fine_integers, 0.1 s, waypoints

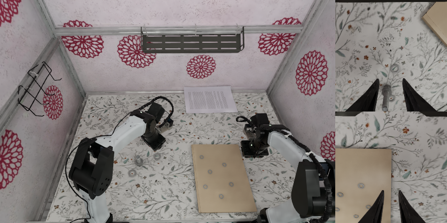R 293 -301 69, 17 2 -99, 1 -100 -2, 30. L 340 111 91, 16 -16 -97, -73 -68 -1, 49. Camera -123 56 882, 64 0 -77, -1 -100 -1
29278,-30079,6865,-31075,-115,-2619,3034,33951,11060,9105,27913,-12174,3269,4856

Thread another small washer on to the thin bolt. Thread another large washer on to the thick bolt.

28714,-20980,5736,-30009,-4794,-3712,3192,32962,10593,3128,27302,-12802,3464,4900
